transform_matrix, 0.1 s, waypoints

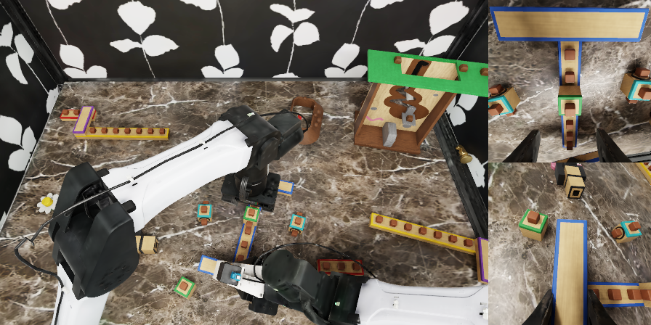R 146 21 57, 33 70 -63, 94 -26 20, 31. L 281 -3 100, 0 -1 -100, -25 -97 1, 56. Camera 1 5 712, 53 1 -85, 0 -100 -1
right matrix: 0.023 0.943 0.332 0.146 0.659 -0.264 0.704 0.021 0.752 0.203 -0.627 0.057; gripper: 0.031
left matrix: 0.968 -0.251 -0.002 0.281 -0.251 -0.968 -0.008 -0.003 0.000 0.008 -1.000 0.100; gripper: 0.056

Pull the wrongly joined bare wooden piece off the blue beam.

right matrix: 0.024 0.942 0.334 0.146 0.656 -0.267 0.706 0.021 0.755 0.202 -0.624 0.058; gripper: 0.000
left matrix: 0.967 -0.253 -0.001 0.281 -0.253 -0.967 -0.005 -0.003 0.000 0.006 -1.000 0.094; gripper: 0.057
